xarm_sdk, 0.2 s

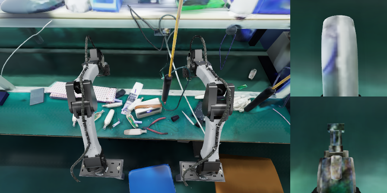R 569 -230 67, 53 1 -84, 4 -100 1, 34. L 572 321 65, 55 6 -84, 12 -99 1, 30. Camera -80 12 836, 52 3 -85, 3 -100 -2
right.set_servo_cartesian([568.6, -230.3, 66.9, 179.5, -32.3, 2.6])
right.set_gripper_position(310)
left.set_servo_cartesian([571.7, 320.5, 64.9, 179.6, -33.3, 7.0])
left.set_gripper_position(272)

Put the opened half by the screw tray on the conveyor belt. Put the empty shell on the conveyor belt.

right.set_servo_cartesian([584.9, -228.6, 45.6, 179.4, -33.4, 2.3])
right.set_gripper_position(214)
left.set_servo_cartesian([585.3, 319.6, 44.8, 179.5, -33.9, 7.0])
left.set_gripper_position(181)
